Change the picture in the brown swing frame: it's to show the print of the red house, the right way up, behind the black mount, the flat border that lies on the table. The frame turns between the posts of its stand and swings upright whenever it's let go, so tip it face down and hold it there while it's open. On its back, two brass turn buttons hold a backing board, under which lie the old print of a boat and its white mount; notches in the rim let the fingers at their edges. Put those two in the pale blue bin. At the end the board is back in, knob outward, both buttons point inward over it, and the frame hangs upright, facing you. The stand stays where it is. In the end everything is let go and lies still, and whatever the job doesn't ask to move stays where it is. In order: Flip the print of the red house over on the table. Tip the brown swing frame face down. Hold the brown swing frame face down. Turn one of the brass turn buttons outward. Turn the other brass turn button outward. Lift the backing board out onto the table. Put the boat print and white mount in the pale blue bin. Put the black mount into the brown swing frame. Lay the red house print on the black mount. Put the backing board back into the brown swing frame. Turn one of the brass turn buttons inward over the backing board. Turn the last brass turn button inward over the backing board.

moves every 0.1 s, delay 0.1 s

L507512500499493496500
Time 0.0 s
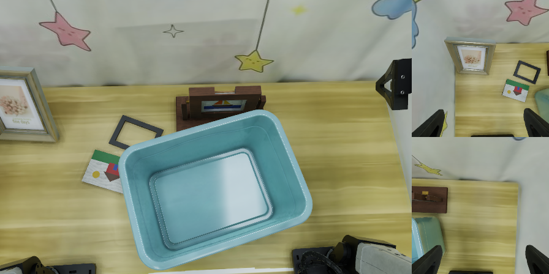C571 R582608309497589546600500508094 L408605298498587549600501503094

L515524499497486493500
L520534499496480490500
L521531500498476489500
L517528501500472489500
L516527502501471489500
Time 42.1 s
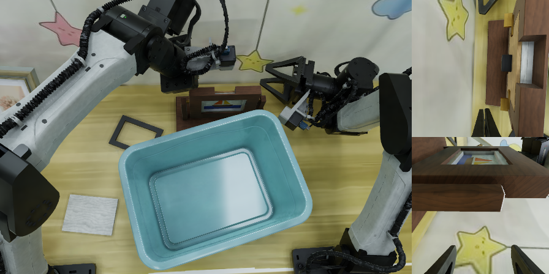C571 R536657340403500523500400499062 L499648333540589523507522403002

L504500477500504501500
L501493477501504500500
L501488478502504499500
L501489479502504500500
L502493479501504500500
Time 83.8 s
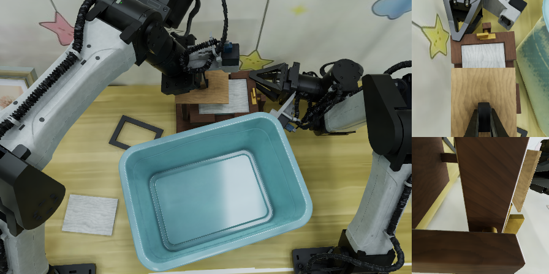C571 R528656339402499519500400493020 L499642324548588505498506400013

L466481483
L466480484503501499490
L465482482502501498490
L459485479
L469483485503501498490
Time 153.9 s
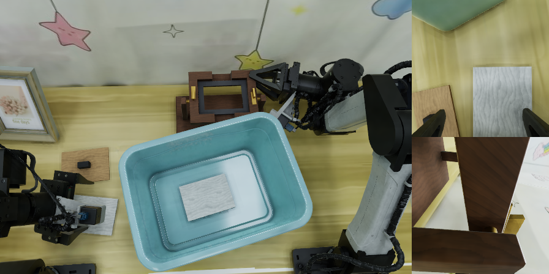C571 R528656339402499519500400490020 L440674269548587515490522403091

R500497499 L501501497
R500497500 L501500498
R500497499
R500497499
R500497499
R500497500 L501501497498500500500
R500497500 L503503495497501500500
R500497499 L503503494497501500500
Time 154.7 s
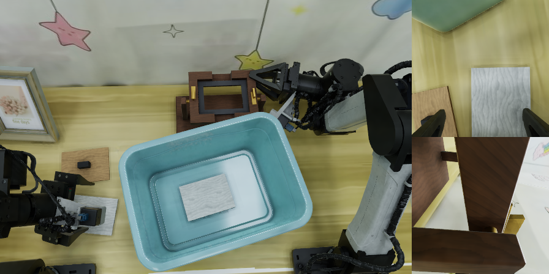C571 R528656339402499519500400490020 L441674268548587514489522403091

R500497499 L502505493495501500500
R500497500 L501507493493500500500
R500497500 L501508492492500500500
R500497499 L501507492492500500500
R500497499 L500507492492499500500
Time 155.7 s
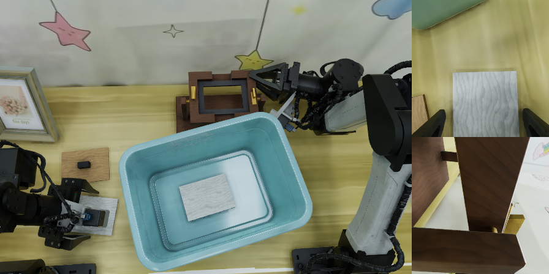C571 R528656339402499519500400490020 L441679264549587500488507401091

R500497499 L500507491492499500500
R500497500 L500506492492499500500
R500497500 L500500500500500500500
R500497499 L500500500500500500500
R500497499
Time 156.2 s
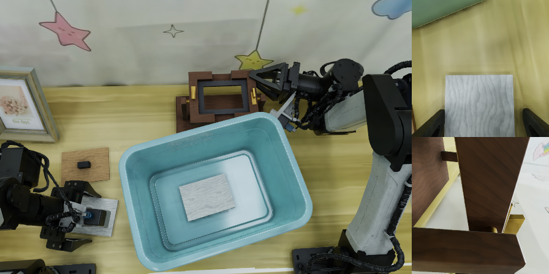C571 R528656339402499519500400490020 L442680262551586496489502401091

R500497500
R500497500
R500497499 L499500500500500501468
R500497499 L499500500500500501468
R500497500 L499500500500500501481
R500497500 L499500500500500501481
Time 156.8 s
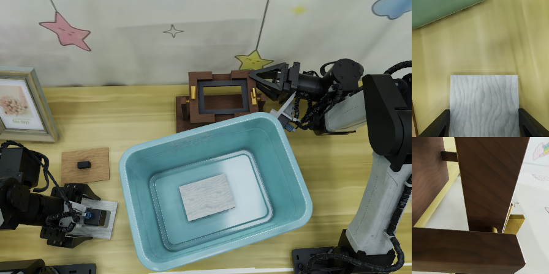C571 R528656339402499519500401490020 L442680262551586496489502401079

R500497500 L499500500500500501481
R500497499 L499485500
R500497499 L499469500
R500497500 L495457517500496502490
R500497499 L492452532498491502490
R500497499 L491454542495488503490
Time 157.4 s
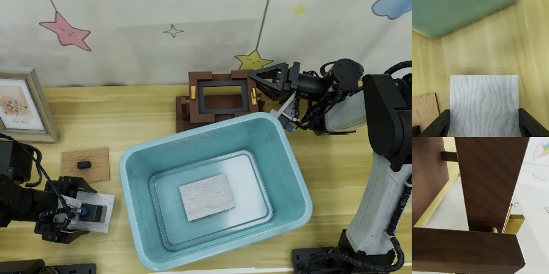C571 R528656339402499519500401490020 L442669269550586503490509401079

R500497500 L491458546492486504490
R500497499 L495460548492487504490
R500497499 L500461550493488504490
R500497500 L509463549493489504490
R500497499 L517465548493490504490
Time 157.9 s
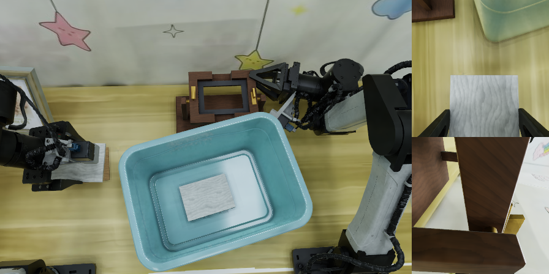C571 R528656339402499519500401490020 L442652293547588508502509400079

R500497499 L521472540494491504490
R500497499 L522478532494491504490
R500497500 L522483526495492504490
R500497500 L514489519495493503490
R500497499 L517491519496493503490
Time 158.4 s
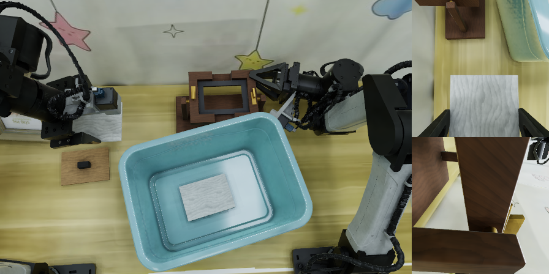C571 R528656339402499519500401490020 L453642307545589509505508400079

R500497499 L522491519497494502490
R500497499 L530489524498495502490
R500497499 L524492519498496502490
R500497500 L524494518498495502490
R500497500 L527496517499494502490
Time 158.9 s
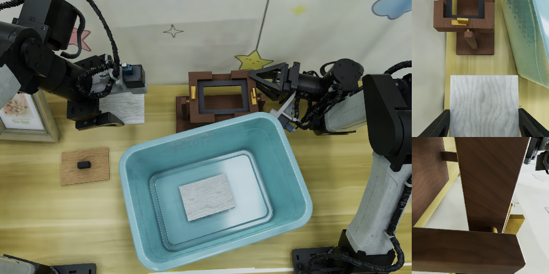C571 R528656339402499519500401490020 L463638313545589509507507400079

R500497500 L535495520500495502490
R500497499 L528496517500496501490
R500497499 L529497519501495501490
R500497499 L531499519501494500490
R500497499 L538499521502494500490
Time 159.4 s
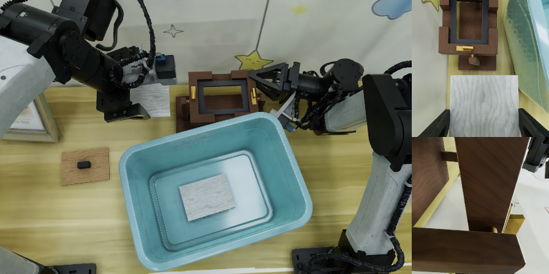C571 R528656339402499519500401490020 L476637317545589508508505400079

R500497499 L532499517502496500490
R500497500 L533499519503495499490
R500497500 L535499521504494498490
R500497499 L542500524504494498490
R500497499 L535500521504495498490
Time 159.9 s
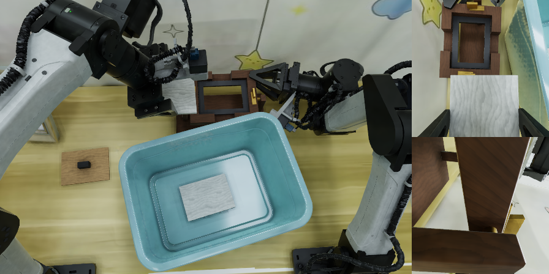C571 R528656339402499519500401490020 L490638318546589507509504400079

R500497499 L537501520504497498490
R500497499 L538501519504498498490
R500497500 L543502520505499498490
R500497499 L536504516504499499490
R500497499 L530507514502499500490
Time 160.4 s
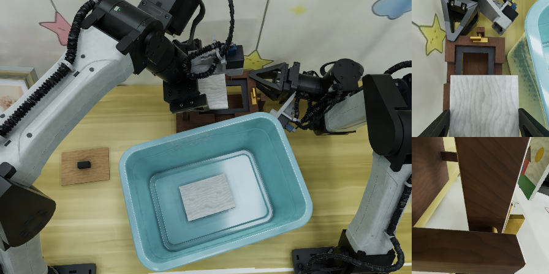C571 R528656339402499519500401490020 L506639320548588507506505400079

R500497500 L524507515502499500490
R500497499 L522509514
R500497499 L517511509500499502490
R500497499 L514510506
R500497499 L509510507
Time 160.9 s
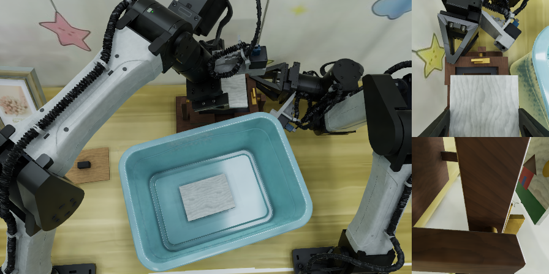C571 R528656339402499519500401490020 L514641323549587507504505400079

R500497500 L503511507500498503490
R500497499 L501513508499498503490
R500497500 L501515509499498503490
R500497499 L502516509499498503490
R500497500 L501513509500498503490
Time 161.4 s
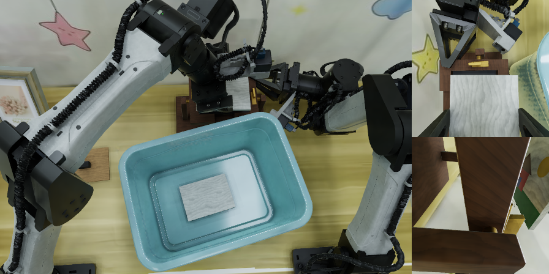C571 R528656339402499519500401490020 L515644323547588504504503400079

R500497499 L501509509501498502490
R500497499 L501506508
R500497499 L501505508
R500497500 L501505508
R500497499 L501505508
R500497499 L501505508
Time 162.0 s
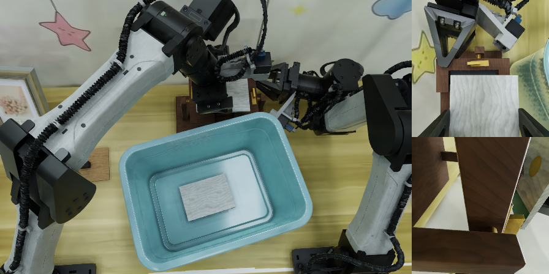C571 R528656339402499519500401490020 L515645323546588504504502400079

R500497499 L501504508
R500497499 L502504507
R500497500 L502504507
R500497500 L502504507
R500497500 L502504507
R500497499 L502504507
R500497499 L502504507
R500497499 L502504507
R500497500 L502504507
R500497499 L502504507
R500497499 L502503506
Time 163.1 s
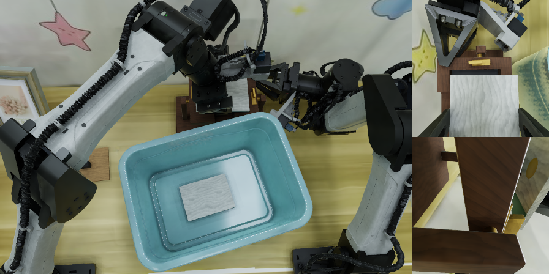C571 R528656339402499519500401490020 L515646323546589504504503400079

R500497499 L502501505
R500497499 L502498504
R500497500 L502498504
R500497500 L502498504
R500497500 L501499503
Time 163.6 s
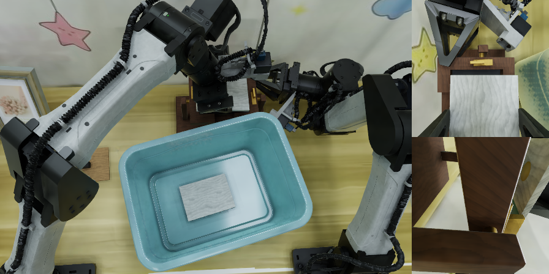C571 R528656339402499519500401490020 L515646324545589505505503400079

R500497500 L502499503
R500497500 L501499503
R500497499 L501499503
R500497499 L502500504
R500497500 L502502504500498500490
R500497500 L502504505
R500497499 L502506504
R500497499 L501507503499499500490
R500497499 L501507503
R500497500 L502510503499499501490
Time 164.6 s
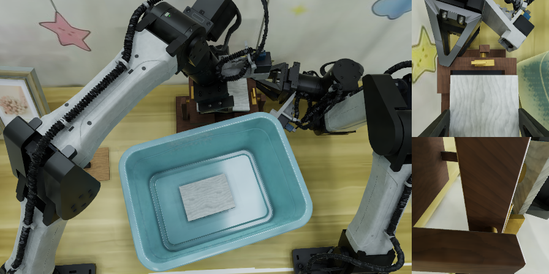C571 R528656339402499519500401490020 L515648324545589504505502400079

R500497499 L502511503
R500497500 L501511503499499501490
R500497499 L501509503499500501490
R500498499 L502509503
R500497499 L501510503499500501490
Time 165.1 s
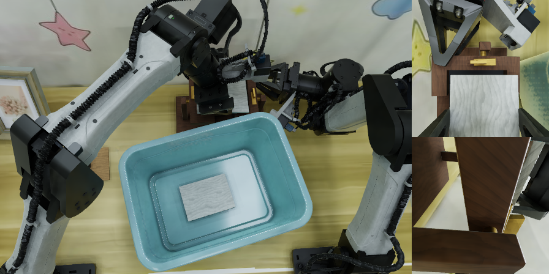C571 R528656339402499519500401490020 L515651324543590502506500400079

R500497499 L501506503
R500497499 L501503503
R500497499 L501500503
R500497499 L501499502
R500497500 L501499502
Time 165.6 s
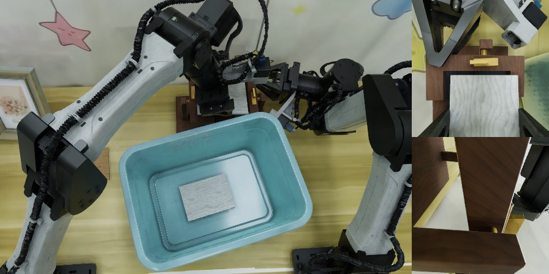C571 R528656339402499519500401490020 L515653325543590502506499400079

R500497499 L501499502
R500497499 L501499502
R500497499 L501499502
R500497500
R500497499
R500497499
R500497499
R500497500
R500497499
R500497499
R500497499
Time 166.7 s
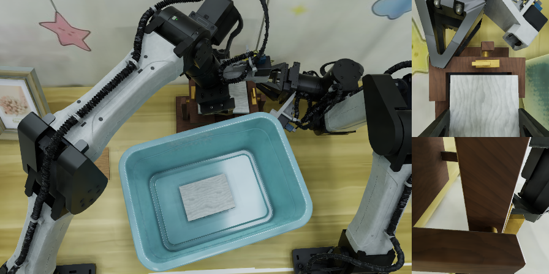C571 R528656339402498519500401490020 L515653325543590502506500400079

R500497499
R500497499
R500497499 L505498510505499497490
R500497500 L511495520509499495490
R500497500 L514494520509500493490
R500497499 L515493516507500492490
R500497499 L515493511505501492490
R500497499 L515494507503502492490
R500497499 L509496514507499495490
R500497499 L504498522511497499490
R500497499 L509497516508499496490
R500497499 L514495509504501492490
R500497500 L511498515507500494490
R500497500 L507501521511498496490
R500497499 L510503518510499495490
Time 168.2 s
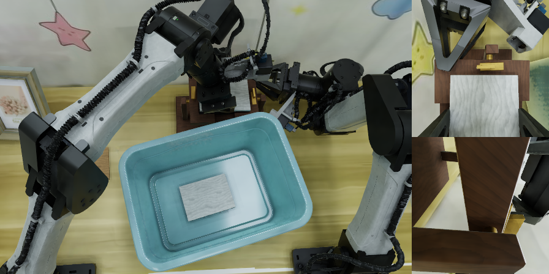C571 R528656339402499519500400490020 L516652326544590504506502400079

R500497499 L512504515509500493490
R500497499 L511503514510500493490
R500497499 L509505514510500493490
R500497499 L509506514509500494490
R500497500 L507506512507500495490
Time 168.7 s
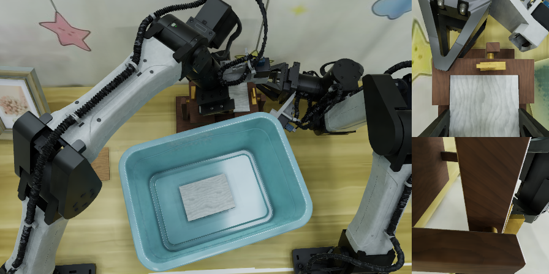C571 R528656339402499519500400490020 L516654326545589507506505400079

R500497499 L505507509505500497490
R500497499 L504508507504500497490
R500497499 L503509505504500498490
R500497499 L503509505504500498490
R500497500 L503509505503500498490
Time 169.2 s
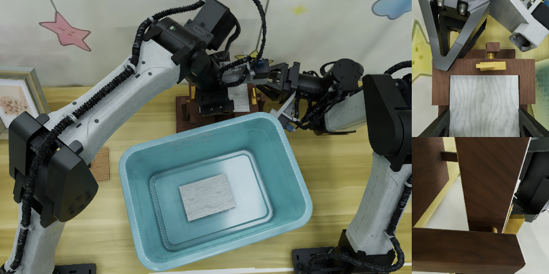C571 R528656339402499519500400490020 L516655326546588508506506400079

R500497499 L502509506
R500497499 L502509506
R500497499 L503508505
R500497499 L503509505
R500497499 L503509505
R500497500 L503509505
R500497499 L501505503501500500490
R500497499 L499500500500500501490
R500497499 L499500500500500501514
R500497499 L499500501500500501511
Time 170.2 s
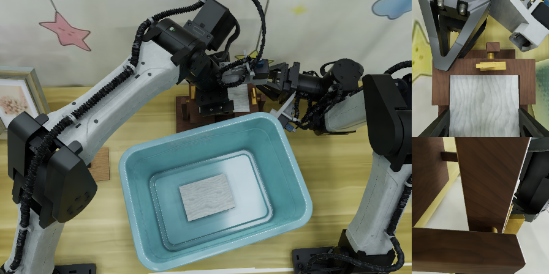C571 R528656339402499519500400490020 L516655326546588508506506400080

R500497500 L499501501500500501509
R500497499
R500497499 L498502499
R500497499 L498502499
R500497499 L498489499502500499500
R500497499 L498477499504500497500
R500497499 L490465497506502497460
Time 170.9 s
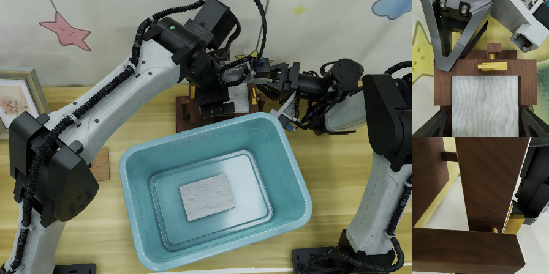C571 R528656339402499519500400490020 L516654327546588508506507400090

R500497499 L481454494508505496460
R500497500 L469453488507506497475
R500497500 L459462477503508499494
R500497499 L454472478502508499500
R500497499 L464482484501507499500
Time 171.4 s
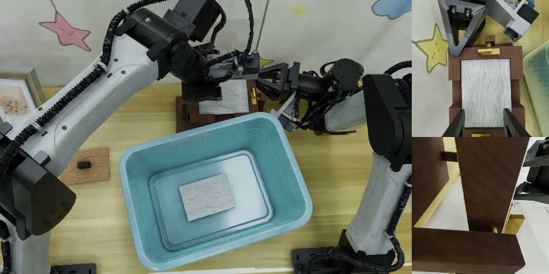C571 R528656339402499519500400490020 L506644325547588513502513401045

R500497499 L465486483501506499500
R500497499 L465487480501506498500
R500497499 L459487477501505498500
R500497500 L468482483503504496500
R500497499 L469483484504504496500
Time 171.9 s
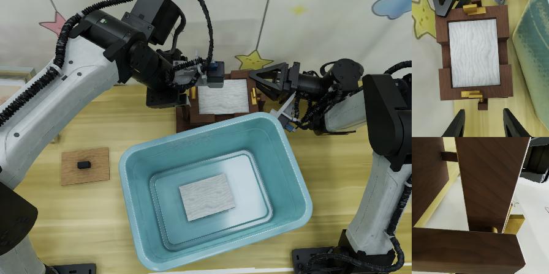C571 R528656339402499519500400490020 L491644321544589511499512401045

R500497499 L468488482503504496500
R500497500 L462492480503503496500
R500497499 L471490486504502496500
R500497500 L472490486505502495500
R500497499 L472491485505502495500
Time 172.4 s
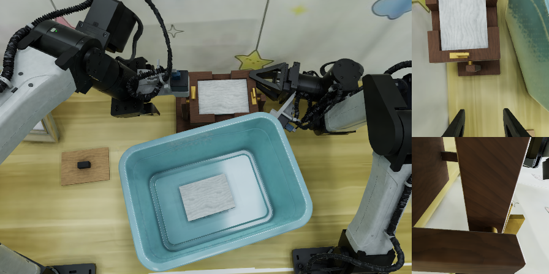C571 R528656339402499519500400490020 L477644316543590511500512401045

R500497499 L464496482504501496500
R500497499 L472493488505501496500
R500497499 L474495487506501495500
R500497499 L473498485506501495500
R500497499 L465502482505499496500
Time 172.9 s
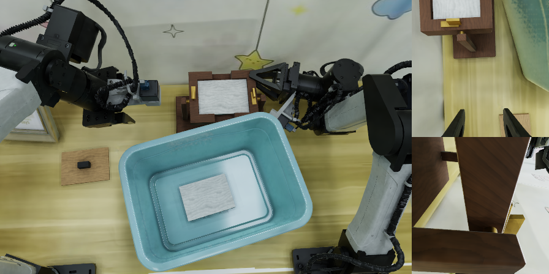C571 R528656339402499519500400490020 L463646311542590512503512401045

R500497499 L474497488505500496500
R500497499 L477499488506500495500
R500497499 L475504485506500495500
R500497499 L468509481505498496500
R500497499 L477504487505499496500
